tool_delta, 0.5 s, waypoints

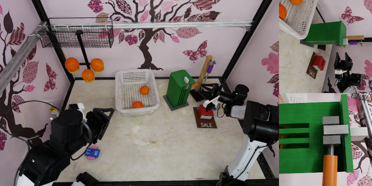R 347 674 606, -85 0 52, 0 -100 0, 51. L -117 504 318, 47 42 78, 39 -89 24, 61. Camera 873, 0 76 65, 100 1 0

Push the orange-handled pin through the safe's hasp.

R481506456500485499510 L500500500500500500499
